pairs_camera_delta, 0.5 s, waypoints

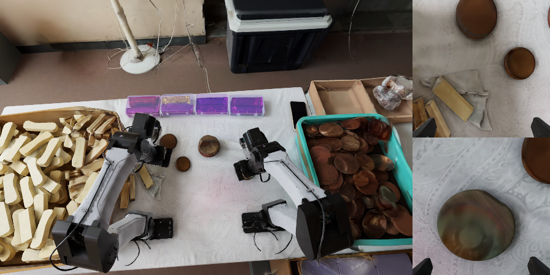R 175 132 861, -3 36 93, 95 -28 14, 94. L -186 75 793, 6 25 97, 99 14 -10, 94. Camera 872, -2 -47 -88

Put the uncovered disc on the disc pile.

R: position x=-4 y=+5 z=+0 rotation rx=+1.6 ry=-0.4 rz=-0.6 grip=+1 | L: position x=+0 y=+0 z=+0 rotation rx=+0.1 ry=+0.0 rz=+0.0 grip=+1
